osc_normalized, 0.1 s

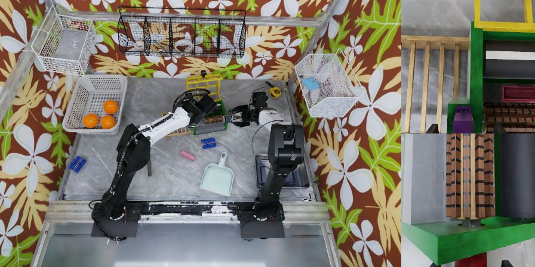R 451 -202 72, 42 58 -70, 79 15 60, 46. L 408 -3 114, 54 10 -84, 20 -98 1, 42. Camera -161 -26 981, 49 -2 -87, 0 -100 2

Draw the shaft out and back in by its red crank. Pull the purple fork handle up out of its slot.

[0.001, -0.001, -0.005, 0.000, 0.000, 0.000, -0.02, 0.000, 0.000, 0.000, 0.000, 0.000, 0.000, 0.09]
